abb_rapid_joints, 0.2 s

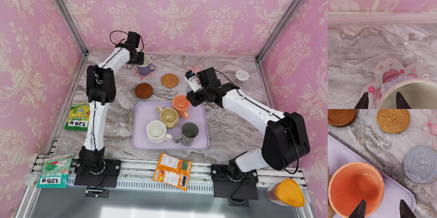R joints 30 84 58 -28 -4 -7, 324 -110 141, 47 34 -81, 60 -80 1, 41. L joints -11 142 126 -39 -6 -8, 604 196 78, 57 -1 -82, -3 -100 -1, 35. Camera -151 -1 841, 49 3 -87, 5 -100 0
T_ROB_R: MoveAbsJ [30.2,83.9,57.6,-27.9,-4.3,-7.4], vmax, fine, tool0;
T_ROB_R: g_MoveTo 41.5;
T_ROB_L: MoveAbsJ [-11.2,142.2,125.7,-39.3,-5.7,-8.3], vmax, fine, tool0;
T_ROB_L: g_MoveTo 34.6;

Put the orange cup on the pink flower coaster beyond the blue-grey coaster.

T_ROB_R: MoveAbsJ [30.5,88.9,58.1,-23.2,-4.1,-7.0], vmax, fine, tool0;
T_ROB_R: g_MoveTo 41.4;
T_ROB_L: MoveAbsJ [-11.4,138.1,124.4,-42.1,-5.9,-8.4], vmax, fine, tool0;
T_ROB_L: g_MoveTo 35.1;
